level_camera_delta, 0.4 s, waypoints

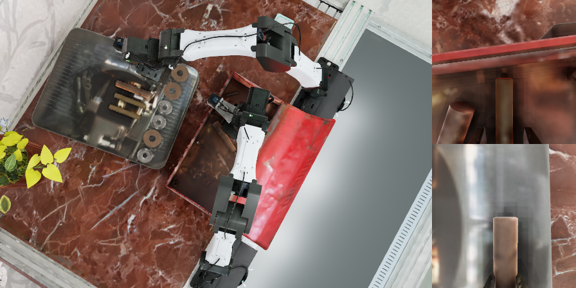R -206 1181 368, -40 91 15, 36 0 93, 17. L 35 1273 222, -35 90 25, 60 1 80, 31. Camera 1292, 0 99 11, 100 0 0

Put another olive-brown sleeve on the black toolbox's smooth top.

R499501500500500500515 L499500500500500500469
